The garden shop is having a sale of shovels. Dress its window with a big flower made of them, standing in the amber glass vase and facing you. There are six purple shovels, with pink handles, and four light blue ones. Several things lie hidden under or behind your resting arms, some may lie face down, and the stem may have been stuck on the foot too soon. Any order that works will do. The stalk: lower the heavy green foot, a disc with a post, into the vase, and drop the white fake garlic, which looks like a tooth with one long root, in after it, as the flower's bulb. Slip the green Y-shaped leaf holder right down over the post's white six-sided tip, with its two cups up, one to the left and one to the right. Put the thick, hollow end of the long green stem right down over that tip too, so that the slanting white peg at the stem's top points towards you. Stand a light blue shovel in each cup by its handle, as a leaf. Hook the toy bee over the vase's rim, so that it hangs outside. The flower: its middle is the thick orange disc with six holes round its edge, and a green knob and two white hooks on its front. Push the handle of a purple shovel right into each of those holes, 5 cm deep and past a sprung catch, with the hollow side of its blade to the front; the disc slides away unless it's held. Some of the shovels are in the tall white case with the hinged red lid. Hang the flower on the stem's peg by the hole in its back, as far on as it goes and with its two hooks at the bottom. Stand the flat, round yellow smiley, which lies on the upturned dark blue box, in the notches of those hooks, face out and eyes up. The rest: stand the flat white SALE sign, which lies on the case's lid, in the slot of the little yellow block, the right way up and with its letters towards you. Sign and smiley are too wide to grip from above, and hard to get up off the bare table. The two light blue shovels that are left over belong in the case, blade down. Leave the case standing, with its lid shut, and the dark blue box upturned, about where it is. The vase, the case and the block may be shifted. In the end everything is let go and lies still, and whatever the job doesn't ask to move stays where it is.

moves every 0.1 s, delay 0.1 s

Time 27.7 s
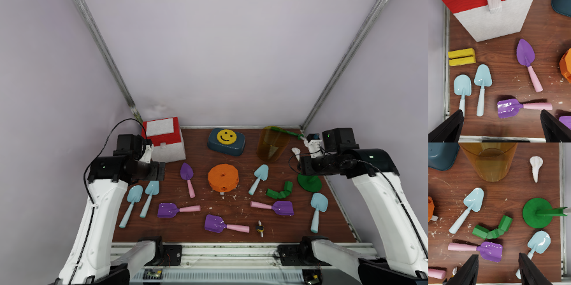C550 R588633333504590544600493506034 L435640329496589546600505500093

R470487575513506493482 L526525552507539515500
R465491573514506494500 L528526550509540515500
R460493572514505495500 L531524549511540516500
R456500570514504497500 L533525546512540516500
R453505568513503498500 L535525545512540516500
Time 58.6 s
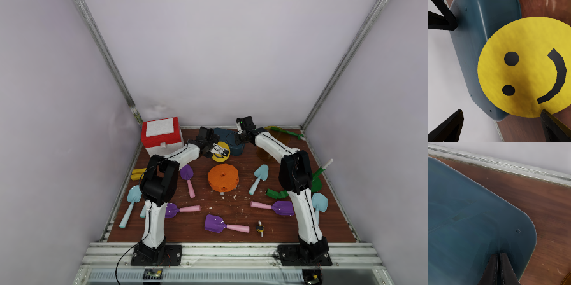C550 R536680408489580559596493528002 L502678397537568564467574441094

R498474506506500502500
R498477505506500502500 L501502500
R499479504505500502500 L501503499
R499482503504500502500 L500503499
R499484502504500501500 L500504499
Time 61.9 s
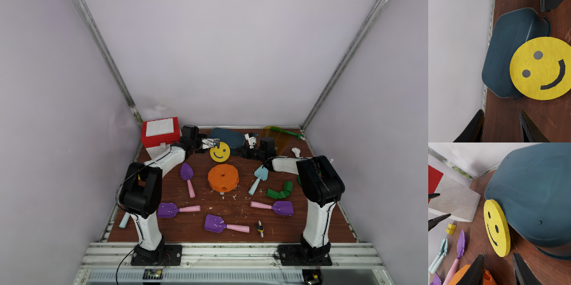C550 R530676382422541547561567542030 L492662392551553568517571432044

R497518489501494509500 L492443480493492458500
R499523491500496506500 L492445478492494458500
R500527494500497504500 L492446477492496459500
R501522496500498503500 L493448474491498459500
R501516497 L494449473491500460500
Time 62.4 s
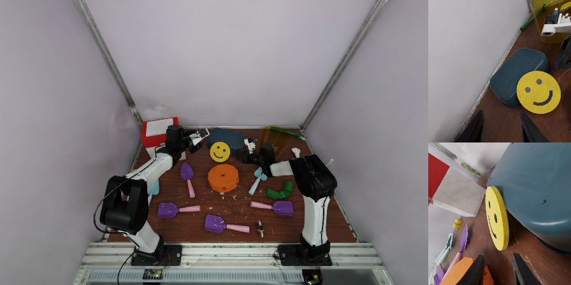C550 R529682379417534544553571546030 L485648386562535570551550430044

R502509497 L495451471489502460500
R502507497 L494451469488504461500
R502509497 L495454467487507461500
R502510496497499501500 L495455466486509462500
R502510497497499501500 L496459464484511464500
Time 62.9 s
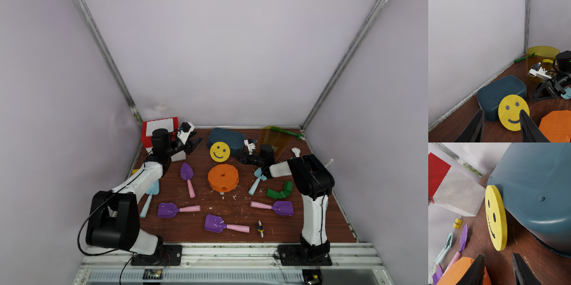C550 R529684379416532544552571548030 L480634375574513566566505425044

R501508497 L497461463483513466500
R500504499 L498464462481515468500
L498468462480517470500
L498473462477519473500
L498478463476520476500
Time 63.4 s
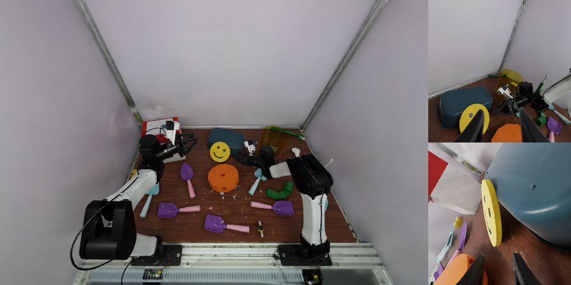C550 R530686378415532543551573546030 L478627365584497554549461422044

L499483464474521480500
L500488465473521483500
L500497470470521487500
L499506474468520490500
L499512481470517494500
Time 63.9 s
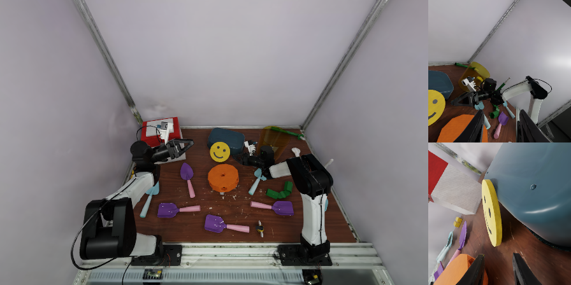C550 R530686378415532542551573546030 L478623354593491535518428433044

L499513484474514496500
L500508488483509498500
L500504492491505499500
L500501495496502499500
L500500497
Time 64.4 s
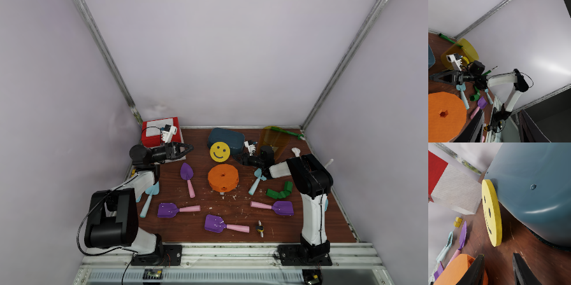C550 R530686378415532542551573546030 L478627349597495522506413451044

hold
hold
hold
hold
hold
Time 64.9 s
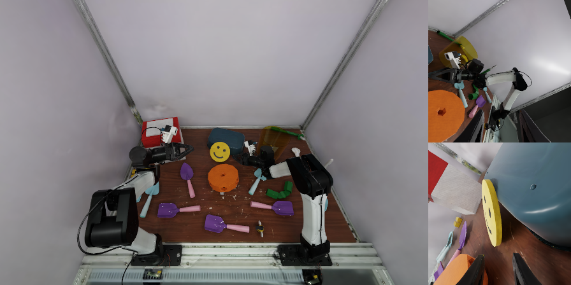C550 R530686378415532542551573546030 L478627348598495521505412453044

L499500502
L499500502
R495500505501500500500 L499500502
R490501509502500500500 L500500502
R486501512503501499500
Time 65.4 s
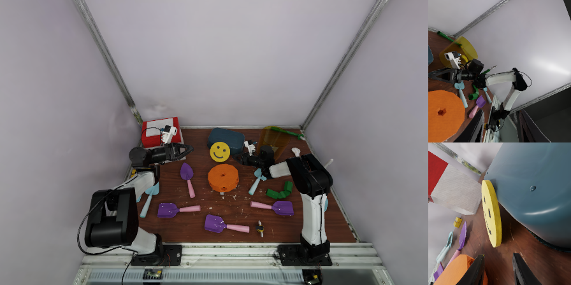C550 R530686378415532543551573546030 L478627348597494522506412452044

R484502512503501499500
R487500508
R489501507
R492502507
R492503507
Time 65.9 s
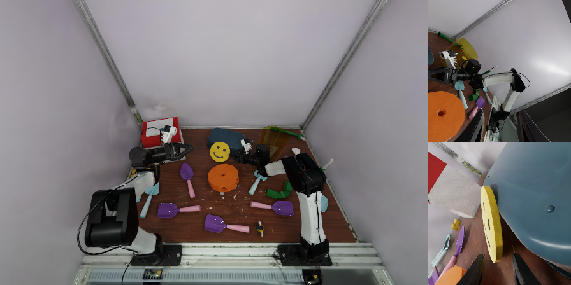C550 R525687382415531543551571549030 L478627349597494523506412452044

R493503505
R493502504
R493502504
R491502505
R491503505
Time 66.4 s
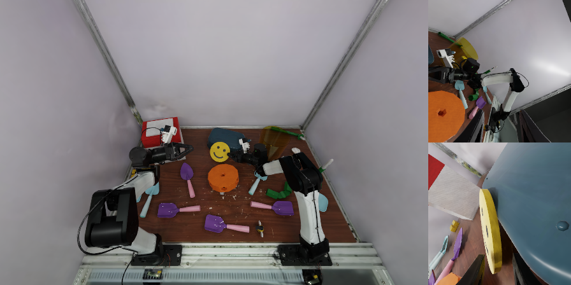C550 R522687384415531544551571549030 L478627349597494523506412453044

R494503503
R497503502
R499502501
R499502501
R499502501
R499502501
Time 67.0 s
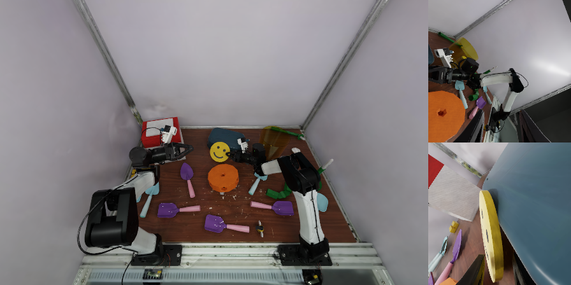C550 R521688385416531544551570549030 L478627349597494523506412453044

R499502500
hold
hold
hold
R500499499500500500486
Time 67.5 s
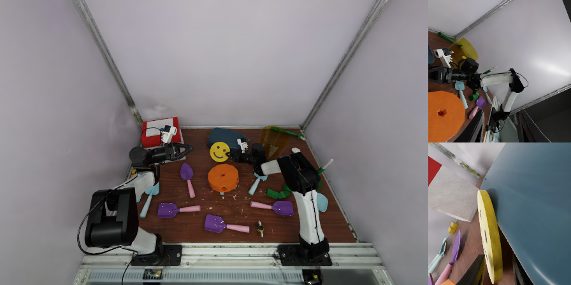C550 R520688385416532544552571548030 L478627349597494523506412453044

R499497498500500500486
R498494495500500500491
R497490493
R497487491
R497483490
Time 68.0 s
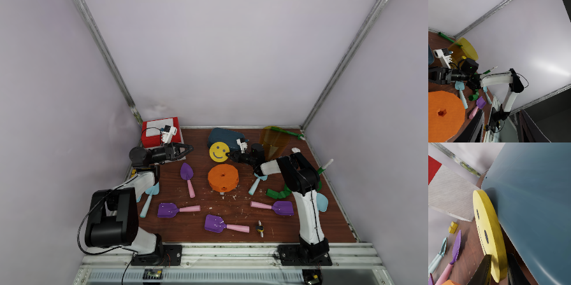C550 R519688384416532544552571548015 L478627349597494523506412453044

R497480490501500501495
R497477492502500501495
R499479494502501501487
R501484495501501500489
R504490496500502500492
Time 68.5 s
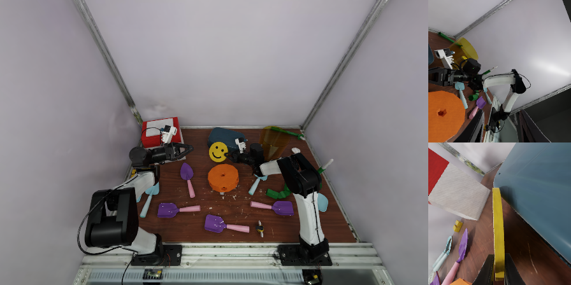C550 R516684382415531543550571549008 L478627349597494523506412453044

R507498496499502499493
R506495496500501499494
R506495496500501499494
R504496497
R503496499
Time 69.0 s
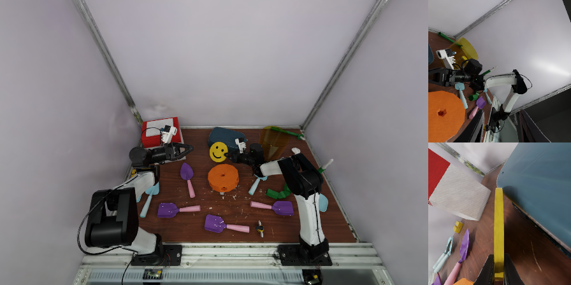C550 R517684381416532544551571548007 L478627349597494523506412453044

R502496500
R501496501
R501496501
R501496501
R500497501
